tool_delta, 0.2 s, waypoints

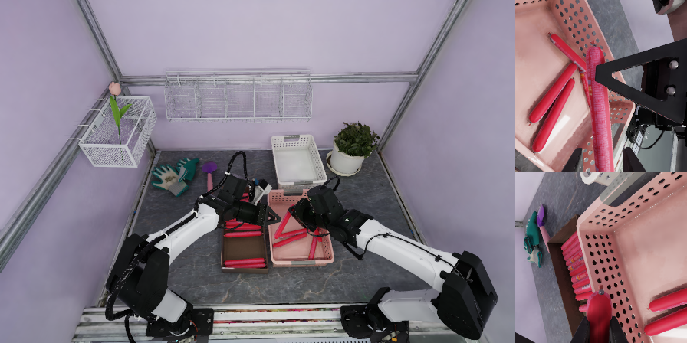R 119 717 417, -48 67 56, 65 71 -29, 16. L 56 704 379, 85 52 5, 48 -75 -46, 32. Camera 870, 0 77 64, 100 0 0

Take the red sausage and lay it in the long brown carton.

R501497499501500500493 L499498501500500500501
